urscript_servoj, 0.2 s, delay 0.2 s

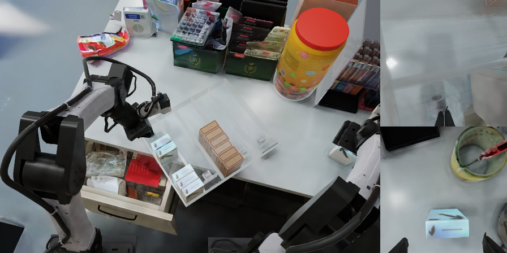R joints -44 91 65 -37 -3 -11, 279 -465 127, 37 -28 -89, -54 -84 4, 72. L joints -8 113 73 -52 28 53, 333 81 44, -7 -45 -89, -86 -42 28, 0. Camera -21 -42 860, 42 1 -91, 2 -100 0
servoj([-0.7756, 1.5850, 1.1352, -0.6476, -0.0494, -0.1967]) # right
rq_move(54) # right
servoj([-0.1414, 1.9642, 1.2825, -0.9101, 0.4851, 0.9317]) # left
rq_move(255) # left

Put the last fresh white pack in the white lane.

servoj([-0.8049, 1.6326, 1.1494, -0.6425, -0.0942, -0.2344]) # right
rq_move(52) # right
servoj([-0.1377, 2.0161, 1.2701, -0.8954, 0.3998, 0.9494]) # left
